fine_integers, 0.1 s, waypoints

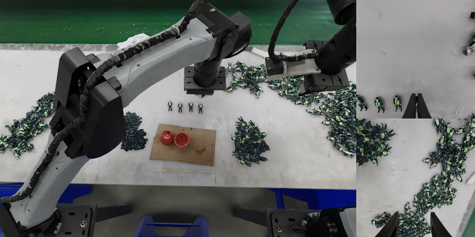R 313 -273 123, 5 5 -100, 100 2 6, 43. L 336 -55 26, 1 -1 -100, -1 -100 1, 5. Camera 58 -4 548, 36 3 -93, 2 -100 -2
31313,-27258,12337,21955,22411,1187,4341,33608,-5491,2585,31359,-119,219,510

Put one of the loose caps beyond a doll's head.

31290,-27224,12423,21938,22319,1058,4304,33310,-5359,1347,31515,-121,-175,15
